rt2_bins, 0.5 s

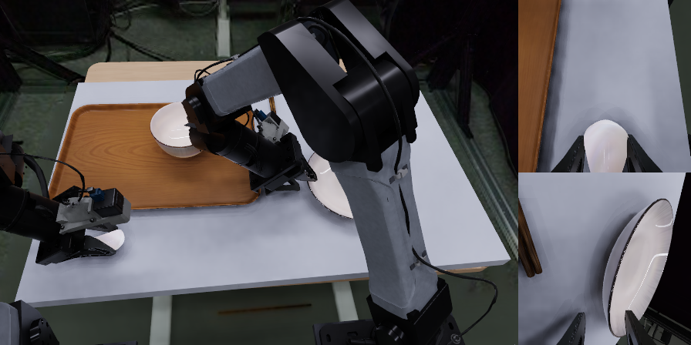R 281 -149 33, 0 -74 -68, 0 -68 74, 37. L 193 180 23, 4 -60 -80, -100 -2 -4, 38. Camera -84 -5 564, 59 -10 -80, -10 -99 5

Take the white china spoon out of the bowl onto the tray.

0 127 123 122 128 127 130 187 128 128 128 128 128 128 180
